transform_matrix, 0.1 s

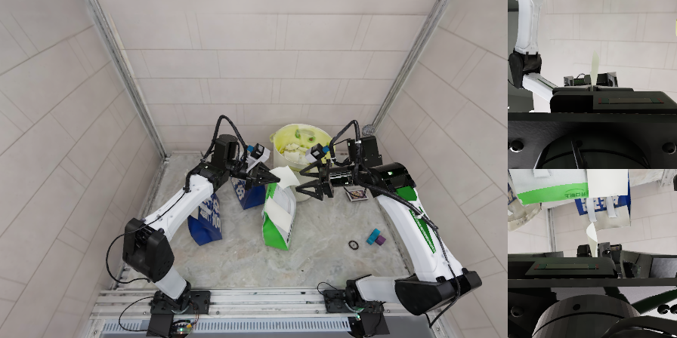R 262 -99 390, 23 86 -46, -94 32 11, 69. L 277 -23 380, -22 -97 -11, 97 -22 -4, 0. Camera -131 56 899, 65 -1 -76, -1 -100 1
right matrix: -0.237 -0.943 0.234 0.262 -0.412 0.315 0.855 -0.099 -0.880 0.106 -0.463 0.390; gripper: 0.069
left matrix: -0.013 0.975 -0.223 0.277 0.115 -0.220 -0.969 -0.023 -0.993 -0.038 -0.109 0.380; gripper: 0.000

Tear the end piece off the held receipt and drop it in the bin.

right matrix: -0.248 -0.938 0.244 0.266 -0.392 0.327 0.860 -0.079 -0.886 0.117 -0.448 0.381; gripper: 0.056
left matrix: -0.001 0.979 -0.203 0.283 0.111 -0.202 -0.973 -0.022 -0.994 -0.024 -0.108 0.380
